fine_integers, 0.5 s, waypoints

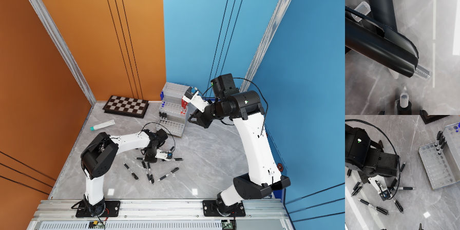R 264 -138 397, 36 56 -74, 83 -56 -3, 27. L 254 61 16, 0 4 -100, -99 12 0, 30. Camera -126 -55 878, 65 0 -76, 0 -100 0
26377,-13831,39707,-23402,-12220,-8800,2661,25433,6129,1580,-20656,23356,422,2990

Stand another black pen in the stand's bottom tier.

26380,-13841,39706,-23401,-12226,-8831,2762,25545,6218,1580,-20701,23314,410,333
